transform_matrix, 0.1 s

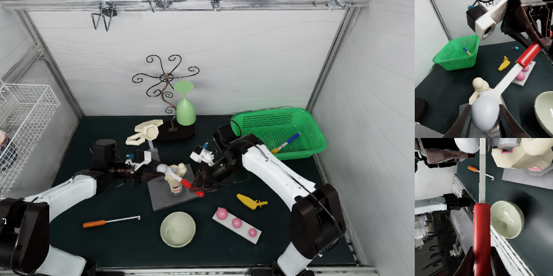R 221 -28 209, -24 75 -62, 32 -54 -78, 18. L 310 94 189, 18 -95 -24, -97 -14 -18, 35. Camera -140 -65 878, 65 0 -76, -1 -100 0
right matrix: 0.914 0.322 -0.245 0.221 0.390 -0.539 0.747 -0.028 0.109 -0.778 -0.618 0.209; gripper: 0.018
left matrix: -0.140 -0.973 0.182 0.310 -0.264 -0.141 -0.954 0.094 0.954 -0.182 -0.237 0.189; gripper: 0.035

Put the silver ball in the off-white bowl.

right matrix: 0.858 0.443 -0.261 0.228 0.459 -0.432 0.776 -0.039 0.231 -0.786 -0.574 0.195; gripper: 0.000
left matrix: -0.133 -0.973 0.191 0.310 -0.270 -0.150 -0.951 0.098 0.954 -0.178 -0.242 0.189; gripper: 0.000
